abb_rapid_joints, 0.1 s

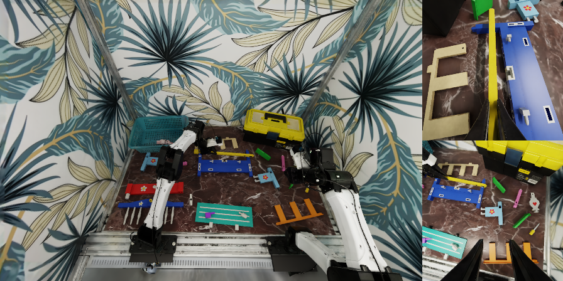R joints -3 56 64 -64 -7 -11, 246 -296 239, 55 9 -83, 17 -99 1, 46. L joints -18 147 127 -55 43 70, 482 28 48, -4 -70 -71, -100 7 -1, 13. Camera -114 68 893, 63 -1 -78, 0 -100 2
T_ROB_R: MoveAbsJ [-2.7,56.1,64.1,-63.6,-6.6,-10.6], vmax, fine, tool0;
T_ROB_R: g_MoveTo 45.5;
T_ROB_L: MoveAbsJ [-18.0,146.7,126.7,-54.7,42.8,70.1], vmax, fine, tool0;
T_ROB_L: g_MoveTo 13.3;

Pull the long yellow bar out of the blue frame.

T_ROB_R: g_MoveTo 45.7;
T_ROB_L: MoveAbsJ [-20.4,139.6,119.7,-52.9,42.0,66.9], vmax, fine, tool0;
T_ROB_L: g_MoveTo 0.0;
